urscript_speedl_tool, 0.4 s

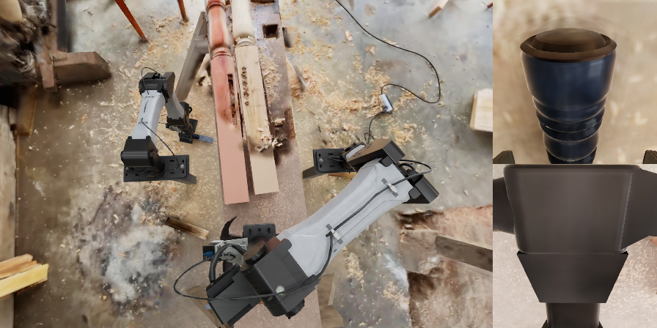R 25 561 -101, -4 100 1, -6 -1 100, 22. L -297 1222 347, 1 100 1, 21 -1 98, 82. Camera 1257, 0 99 15, 100 0 0

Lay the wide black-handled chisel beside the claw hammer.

speedl(in_tool([-0.006, -0.091, 0.073, -0.01, -0.07, -0.07]), a=5) # right
rq_move(255) # right
speedl(in_tool([0.000, -0.001, 0.032, 0.00, 0.00, 0.00]), a=5) # left
rq_move(38) # left
